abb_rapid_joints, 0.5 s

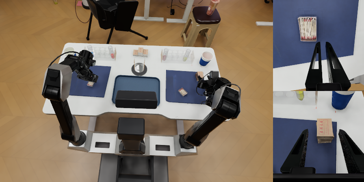R joints -27 101 -22 -52 26 -14, 365 -435 92, 93 3 -37, 4 -100 0, 51. L joints -9 111 -79 48 -2 5, 329 268 71, 21 -6 -97, -24 -97 1, 8. Camera -177 -21 909, 47 1 -88, 2 -100 1
T_ROB_R: MoveAbsJ [-27.3,101.3,-22.2,-51.9,26.3,-13.7], vmax, fine, tool0;
T_ROB_R: g_MoveTo 51.1;
T_ROB_L: MoveAbsJ [-8.8,110.6,-79.1,48.3,-1.9,4.6], vmax, fine, tool0;
T_ROB_L: g_MoveTo 8.0;

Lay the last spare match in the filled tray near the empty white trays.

T_ROB_R: g_MoveTo 51.7;
T_ROB_L: MoveAbsJ [-8.0,116.1,-85.7,53.4,-1.4,5.1], vmax, fine, tool0;
T_ROB_L: g_MoveTo 7.3;
